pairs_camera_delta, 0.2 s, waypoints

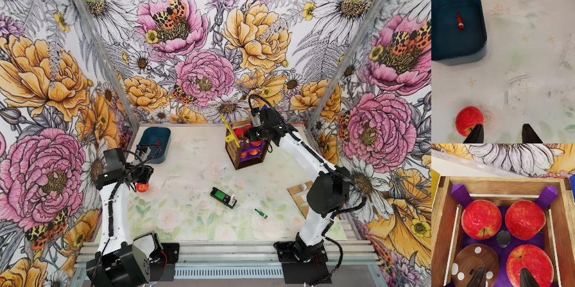R 180 -53 897, -24 -6 97, 95 -24 22, 32. L -291 113 783, 17 -1 99, 97 20 -16, 36. Camera 879, 1 -64 -77

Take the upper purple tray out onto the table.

R: position x=-3 y=-2 z=+17 rotation rx=-0.3 ry=+0.2 rz=+0.0 grip=+1 | L: rotation rx=+0.0 ry=+0.1 rz=+0.0 grip=+1
